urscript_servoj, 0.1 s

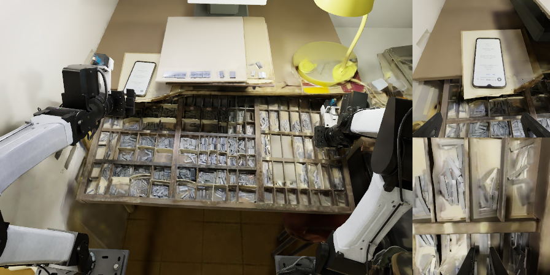R joints -15 110 59 -15 -6 -13, 400 -378 20, 42 1 -91, -1 -100 -1, 18. L joints -6 78 48 -3 -3 -1, 410 252 201, 84 -4 -54, -6 -100 -1, 94. Camera -104 -12 736, 58 1 -82, 3 -100 1
servoj([-0.2654, 1.9141, 1.0282, -0.2663, -0.1128, -0.2284]) # right
rq_move(207) # right
servoj([-0.1065, 1.3603, 0.8362, -0.0473, -0.0474, -0.0178]) # left
rq_move(3) # left

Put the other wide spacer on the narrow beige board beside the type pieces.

servoj([-0.2682, 1.9332, 1.0286, -0.2163, -0.1177, -0.2466]) # right
rq_move(209) # right
servoj([-0.1121, 1.3435, 0.8519, -0.0270, -0.0440, -0.0131]) # left
rq_move(1) # left
